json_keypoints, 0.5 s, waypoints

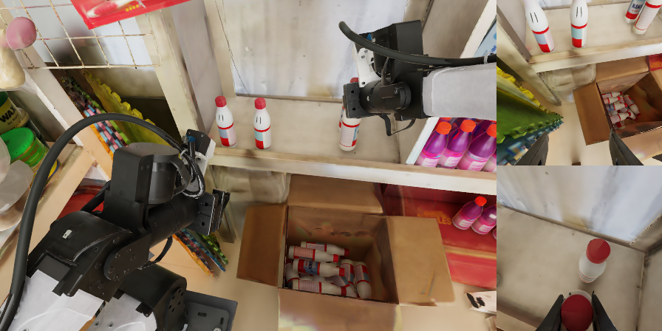R 466 -45 629, 72 26 -64, 35 -94 1, 24. L 192 195 618, 76 -13 -64, -17 -99 0, 56. Camera -75 20 1043, 61 22 -76, 23 -97 -10
{"right": {"points": [379.3, -76.6, 705.2, 458.5, -24.1, 628.5, 474.1, -65.7, 629.0]}, "left": {"points": [101.3, 210.8, 695.0, 185.6, 157.3, 618.4, 198.7, 232.1, 618.2]}}

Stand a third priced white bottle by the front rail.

{"right": {"points": [384.8, -61.7, 723.9, 436.2, 22.1, 653.0, 461.6, -0.4, 653.0]}, "left": {"points": [101.3, 210.6, 695.1, 185.5, 156.6, 618.3, 198.7, 232.8, 618.1]}}
